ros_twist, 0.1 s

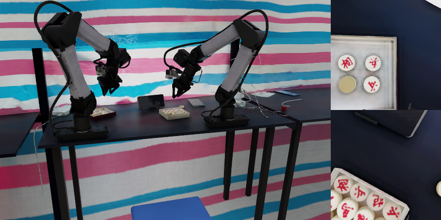R 219 -136 92, 40 32 -86, 61 -79 -1, 34. L 245 206 117, 52 18 -83, 47 -87 11, 31. Camera -940 205 377, 93 -23 -29, -24 -97 0

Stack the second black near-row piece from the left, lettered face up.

right_twist: {linear: {x: -0.118, y: 0.033, z: -0.015}, angular: {x: -0.06, y: 0.07, z: 0.35}}
right_gripper: {position: 0.032}
left_twist: {linear: {x: 0.000, y: 0.000, z: 0.000}, angular: {x: 0.00, y: 0.00, z: 0.00}}
left_gripper: {position: 0.031}
